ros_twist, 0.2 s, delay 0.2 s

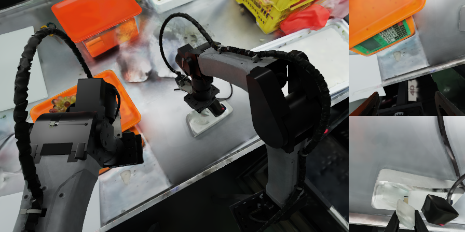R 355 -171 78, -17 -5 -98, 32 -95 -1, 22. L 267 109 241, 7 -2 -100, -26 -97 0, 76. Camera 137 26 729, 33 -14 -93, -39 -92 0

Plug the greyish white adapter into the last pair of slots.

right_twist: {linear: {x: -0.004, y: 0.000, z: -0.027}, angular: {x: -0.01, y: 0.06, z: 0.01}}
right_gripper: {position: 0.015}
left_twist: {linear: {x: 0.000, y: 0.000, z: 0.000}, angular: {x: 0.00, y: 0.00, z: 0.00}}
left_gripper: {position: 0.076}
